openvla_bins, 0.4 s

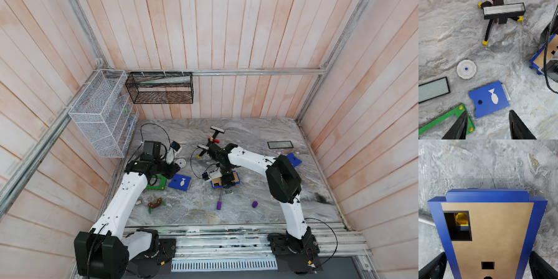R 80 208 918, 1 63 78, -22 -76 61, 91. L -160 123 806, 35 11 93, 83 43 -36, 47. Camera 880, 0 -63 -78

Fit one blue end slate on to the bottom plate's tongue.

132 111 108 130 132 133 255 128 128 128 128 128 128 129
